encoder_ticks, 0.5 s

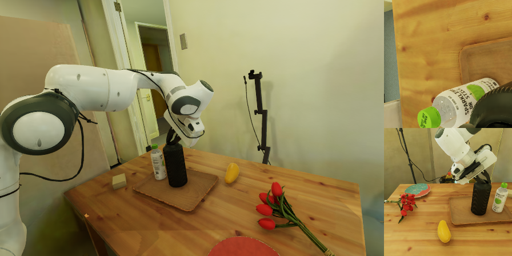R joints -23 16 13 -88 36 92 34, 621 37 216, -6 68 -73, -11 -73 -67, 14. Camera 79 -544 502, 75 60 -28, 59 -80 -13
1784,2230,2196,1046,2463,3090,2434,14

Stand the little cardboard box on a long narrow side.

1785,2223,2195,1036,2467,3101,2432,29
